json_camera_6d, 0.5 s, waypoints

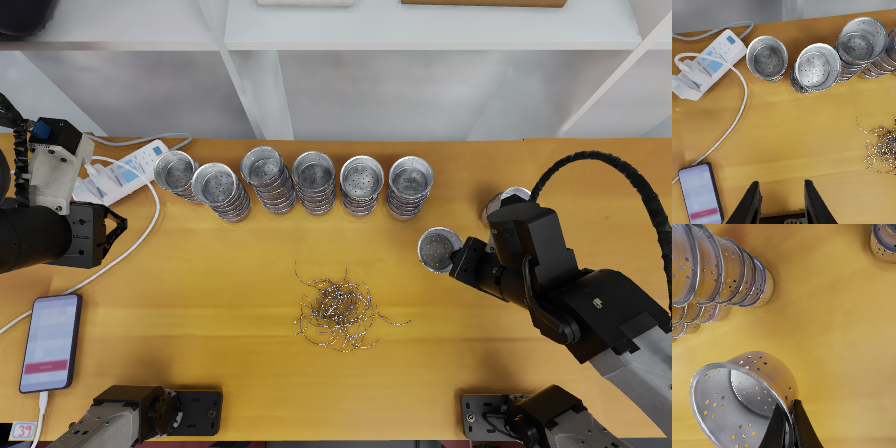R 204 57 579, -20 -11 97, 88 41 23, 8. L -289 -1 436, 4 -11 99, 99 10 -3, 33. Camera 699, 0 -35 -94
{"right": {"position": [0.204, 0.057, 0.579], "rotation": [0.423, -0.906, -0.017, 0.884, 0.408, 0.229], "gripper": 0.008}, "left": {"position": [-0.289, -0.001, 0.436], "rotation": [0.098, -0.988, -0.118, 0.994, 0.102, -0.028], "gripper": 0.033}}

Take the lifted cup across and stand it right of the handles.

{"right": {"position": [0.286, 0.085, 0.606], "rotation": [0.592, -0.804, 0.053, 0.796, 0.594, 0.118], "gripper": 0.000}, "left": {"position": [-0.308, -0.010, 0.434], "rotation": [0.055, -0.988, -0.147, 0.998, 0.059, -0.021], "gripper": 0.034}}
